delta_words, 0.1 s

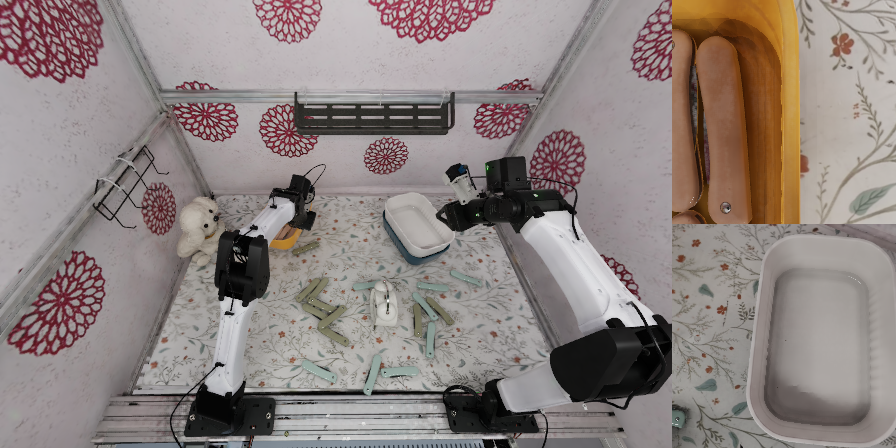R 291 518 470, -30 74 60, 90 0 44, 39. L -116 736 619, 2 90 44, 94 13 -31, 6. Camera 792, 0 77 64, 100 -1 0

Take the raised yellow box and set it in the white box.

R left 47 up 15 near 21 tipnear 1 ccw 8 open 1 L right 6 up 63 near 18 tipaway 2 cw 8 tipleft 1 close 6
